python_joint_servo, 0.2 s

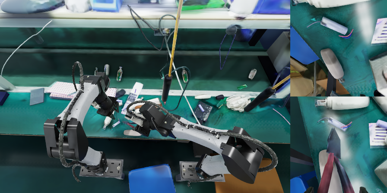R joints 55 83 49 -15 -11 -13, 191 79 106, 20 63 -75, 95 -31 0, 47. L joints -2 89 71 -79 17 -70, 236 190 130, -13 -29 -95, 93 -37 -1, 39. Camera -80 12 836, 52 3 -85, 3 -100 -2
right.servo_j([0.961, 1.453, 0.848, -0.262, -0.200, -0.224])
right.gripper.move(0.047)
left.servo_j([-0.041, 1.549, 1.244, -1.384, 0.297, -1.222])
left.gripper.move(0.039)

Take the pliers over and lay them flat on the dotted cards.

right.gripper.move(0.037)
left.servo_j([-0.101, 1.481, 1.153, -1.324, 0.303, -1.333])
left.gripper.move(0.040)
